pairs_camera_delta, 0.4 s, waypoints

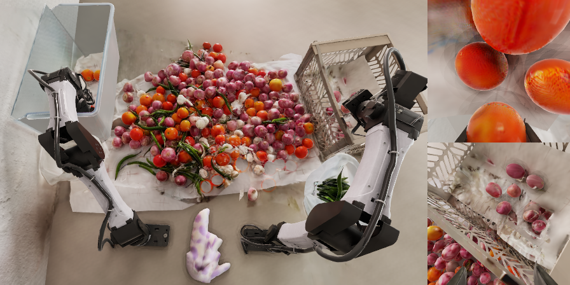R 442 -107 661, 32 -25 91, 67 74 -3, 57. L -497 -57 846, -23 54 81, 96 1 26, 40. Camera 837, 1 -34 -94

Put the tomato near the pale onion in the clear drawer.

R: position x=+0 y=+0 z=+0 rotation rx=-0.1 ry=+0.0 rz=+0.0 grip=-1 | L: position x=-1 y=+4 z=+4 rotation rx=-1.1 ry=-0.1 rz=-0.2 grip=-3
